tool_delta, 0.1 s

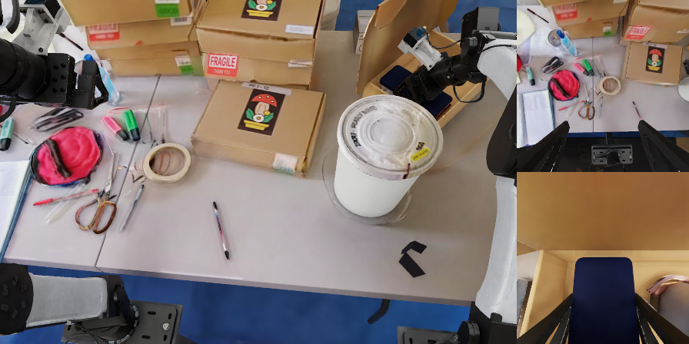R 321 660 629, -44 77 46, 73 1 68, 76. L -305 397 386, 6 88 48, 99 0 -12, 94. Camera 718, -5 86 51, 100 6 0

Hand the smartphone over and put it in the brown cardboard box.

R491502509499496501514 L500500500500500500501
